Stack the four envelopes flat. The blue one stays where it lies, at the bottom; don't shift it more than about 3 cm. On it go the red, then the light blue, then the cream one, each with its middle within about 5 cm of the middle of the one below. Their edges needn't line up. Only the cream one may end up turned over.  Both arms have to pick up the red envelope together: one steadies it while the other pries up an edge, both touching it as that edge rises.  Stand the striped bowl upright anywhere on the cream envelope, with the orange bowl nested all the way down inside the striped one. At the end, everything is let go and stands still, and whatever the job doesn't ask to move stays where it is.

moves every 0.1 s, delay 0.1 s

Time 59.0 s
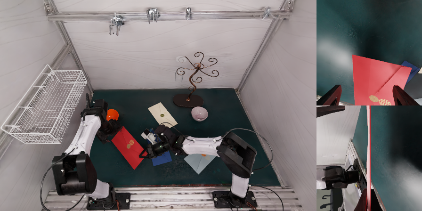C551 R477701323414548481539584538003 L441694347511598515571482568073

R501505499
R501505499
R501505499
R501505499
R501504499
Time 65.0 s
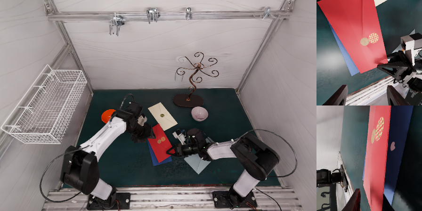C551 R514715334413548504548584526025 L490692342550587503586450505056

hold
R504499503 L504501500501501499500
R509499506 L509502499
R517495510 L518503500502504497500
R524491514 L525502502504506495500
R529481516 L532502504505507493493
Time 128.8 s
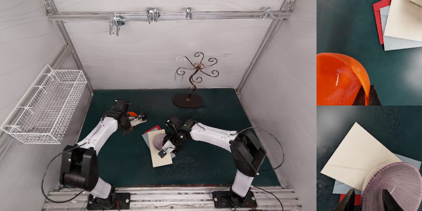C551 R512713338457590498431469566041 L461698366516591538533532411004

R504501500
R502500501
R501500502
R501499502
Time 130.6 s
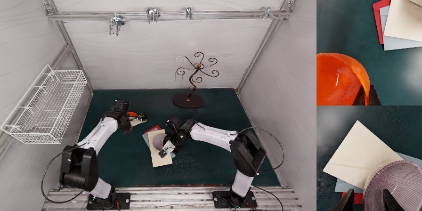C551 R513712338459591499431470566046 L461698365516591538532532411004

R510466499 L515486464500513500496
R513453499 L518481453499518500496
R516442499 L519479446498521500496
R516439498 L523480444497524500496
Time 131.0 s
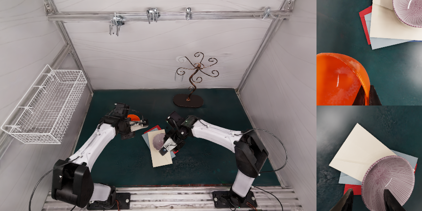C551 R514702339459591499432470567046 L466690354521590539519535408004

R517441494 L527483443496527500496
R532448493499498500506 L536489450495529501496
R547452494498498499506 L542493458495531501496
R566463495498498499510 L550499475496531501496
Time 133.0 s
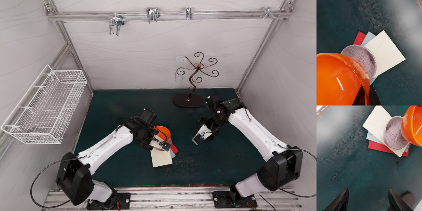C551 R551682342459591500431469566060 L499691338539591513454532417004

hold
hold
hold
L504504503501500499496
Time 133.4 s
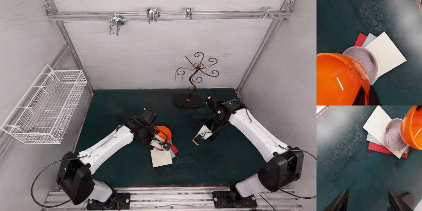C551 R551682342458591499431469565060 L499691338540591513454532417004

L508508506
L509516506502500499496
L508524504
L503530501
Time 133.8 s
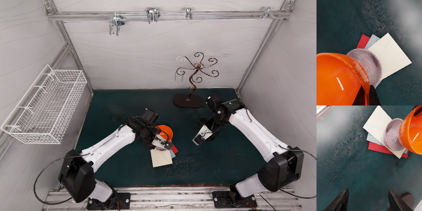C551 R551682342458591499431469565060 L502693340541590515454535418004

L499533499
L497530499499498501496
L497526498
L497521498499498501496
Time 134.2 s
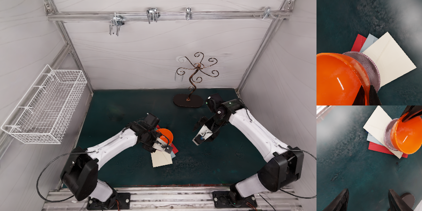C551 R551682342458591499431469565060 L502701339541590514453534418004

L496519497
L496515497498498502496
L495514496497498502496
L495511496497498502514
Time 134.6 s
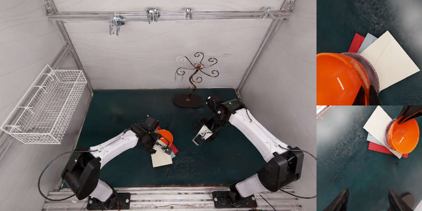C551 R551682342458591499431469565060 L502704339541590514453534418004

L494510495497498502507
L494509494497498502519
L493509494497498502511
L491508492496499503508
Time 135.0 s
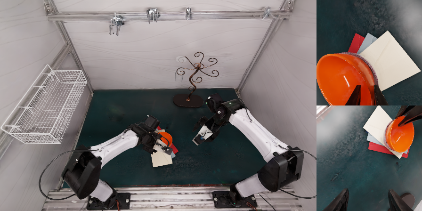C551 R551682342458591499431469565060 L502704339541590514453534418024

L490506490495499504500
L485497487494499504500
L482489484494499505500
L479471485495499504500
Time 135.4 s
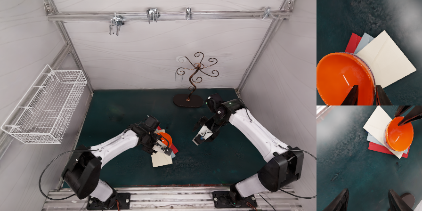C551 R551682342458591499431469565060 L501704337539592510452530417024

L478457485496499503500
L477450488497499502500
L477452488497499502500
L479463488497499502500
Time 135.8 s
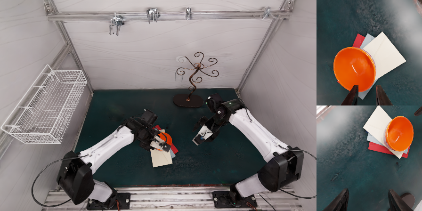C551 R551682342458591499431469565060 L498688337540591512453532418024

L481472489497499502500
L485482492498499502500
L488487495499498502500
L490493495
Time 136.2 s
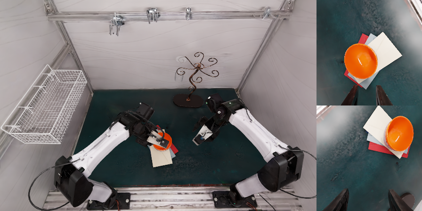C551 R551682342458591499431469565060 L497680337541590513453533418024

L490497495
L490499495
L491499495
L491499496
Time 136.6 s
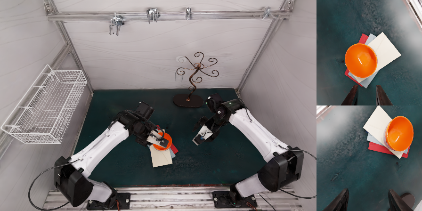C551 R551682342458591499431469565060 L496679337541591512453532418024

L491499496
L492499497
L494500498
L496502499
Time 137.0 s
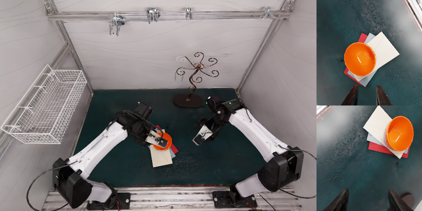C551 R551682342458591499431469565060 L495678336540591513453532418024

L497503500
L498503500
L499503500
L500503500
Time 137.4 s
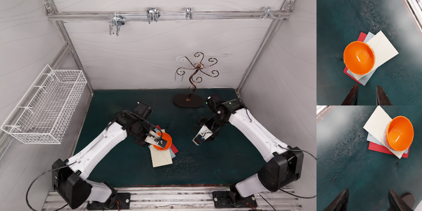C551 R551682342458591499431469565060 L494679336539591513453532417024

L500502500
L500502499
L500502500
hold
hold
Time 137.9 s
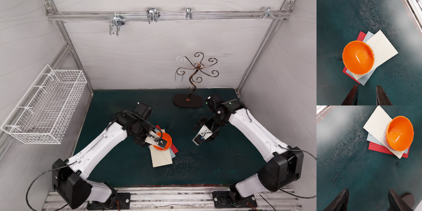C551 R551682342458591499431469565060 L494679336539591512453531417024

hold
hold
hold
hold
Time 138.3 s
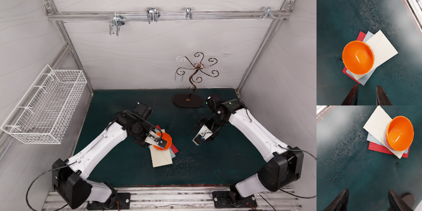C551 R551682342458591499431469565060 L494679336539591512453531417024

hold
hold
hold
hold
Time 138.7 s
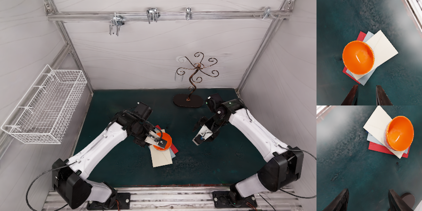C551 R551682342458591499431469565060 L494679336539591513453531417024

hold
hold
hold
hold
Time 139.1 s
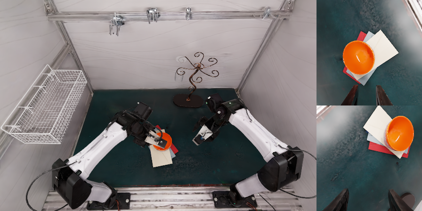C551 R551682342458591499431469565060 L494679336539591513453532417024

done
